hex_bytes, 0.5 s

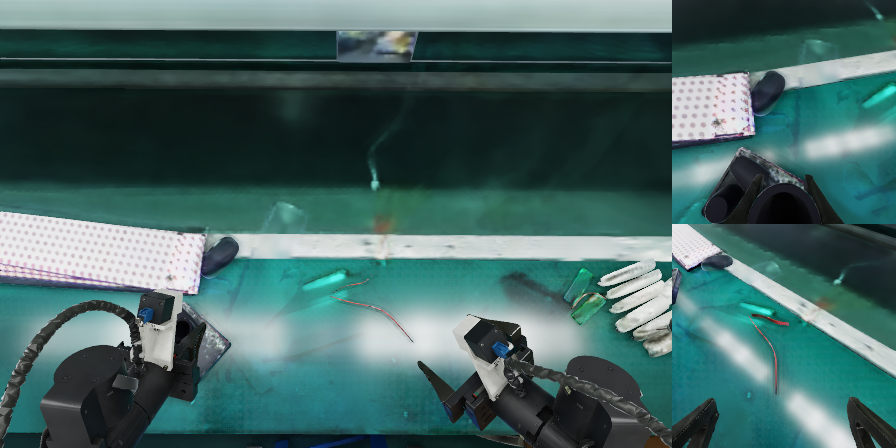R 157 551 28, -52 58 62, 77 1 64, 93. L -209 580 53, 16 69 71, 98 -1 -22, 30. Camera 683, 0 94 35, 100 0 0

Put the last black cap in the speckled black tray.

7FB7F980280D7F880200069A7A28038207F97EBE75
